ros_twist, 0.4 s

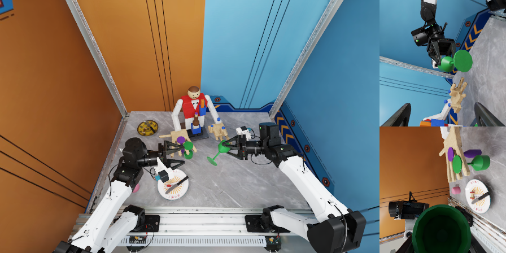R 254 -101 289, 22 91 -35, -9 -34 -94, 52. L 194 93 325, 16 -98 -7, -32 1 -95, 76. Camera -123 55 885, 64 1 -77, 0 -100 -1

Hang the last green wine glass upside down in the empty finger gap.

right_twist: {linear: {x: 0.028, y: 0.059, z: 0.038}, angular: {x: 0.15, y: 0.24, z: 0.10}}
right_gripper: {position: 0.011}
left_twist: {linear: {x: -0.001, y: -0.040, z: -0.003}, angular: {x: 0.02, y: -0.18, z: -0.11}}
left_gripper: {position: 0.077}
